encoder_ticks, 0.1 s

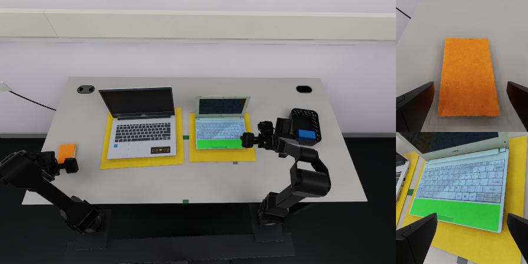R joints -14 92 35 -2 -34 -5, 336 -300 112, 55 46 -70, 19 -88 -43, 80. L joints 54 110 29 28 38 35, 269 545 44, 74 7 -67, 10 -99 0, 80. Camera -143 -39 1000, 50 -3 -86, -2 -100 2
1890,3100,2447,2024,1662,1986,80,2660,3298,2383,2372,2477,2443,80

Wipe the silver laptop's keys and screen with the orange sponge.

1890,3100,2447,2024,1662,1986,79,2645,3357,2399,2422,2469,2432,80
